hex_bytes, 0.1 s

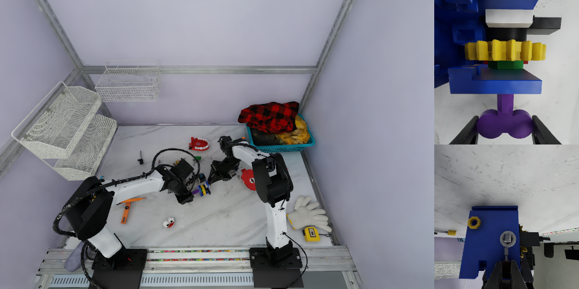R -27 799 410, -64 70 -31, 46 2 -89, 9. L -129 829 354, 23 96 12, 48 -1 -88, 54. Camera 883, 0 79 62, 100 -1 0

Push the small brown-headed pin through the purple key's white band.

800800800800800800FFF800800800800800800DA2
